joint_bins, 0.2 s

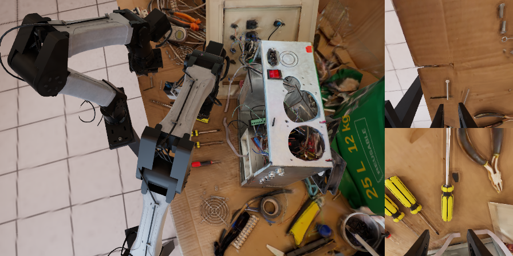R joints 54 136 123 -76 0 -89, 271 149 73, 1 1 -100, 59 80 1, 48. L joints 33 69 36 -53 -3 -49, 145 339 54, 3 9 -100, 99 -13 2, 20. Camera 146 -170 817, 10 34 -94, 96 -28 0

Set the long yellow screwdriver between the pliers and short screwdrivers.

128 128 125 131 128 129 130 134 126 137 121 131 134 55
